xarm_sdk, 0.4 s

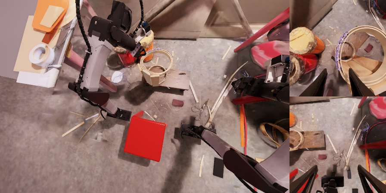R 276 -361 317, 48 -1 -88, -1 -100 1, 93. L 401 154 302, 38 -40 -84, -72 -70 1, 50. Camera 67 19 730, 17 14 -98, 21 -97 -11
right.set_servo_cartesian([275.9, -360.5, 316.6, 179.5, -28.6, -0.5])
right.set_gripper_position(850)
left.set_servo_cartesian([401.3, 154.5, 301.6, 179.4, -33.2, -45.4])
left.set_gripper_position(459)

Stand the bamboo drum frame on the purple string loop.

left.set_servo_cartesian([414.7, 135.8, 301.5, 179.4, -35.6, -54.0])
left.set_gripper_position(451)
